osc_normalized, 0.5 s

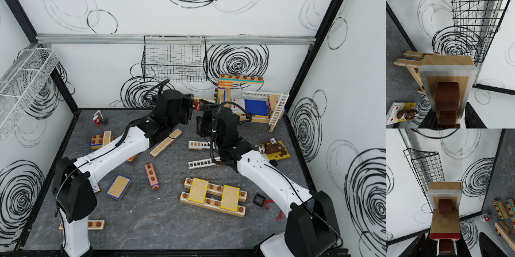R 426 -91 323, 91 35 -21, -27 12 -95, 63. L 475 -53 324, 87 -41 -28, 25 -12 96, 31. Camera -131 -49 897, 64 -2 -77, -1 -100 1

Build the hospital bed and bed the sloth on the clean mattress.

[0.036, 0.016, -0.010, 0.000, 0.000, 0.000, -0.41, 0.000, 0.001, -0.002, 0.000, 0.000, 0.000, 1.00]
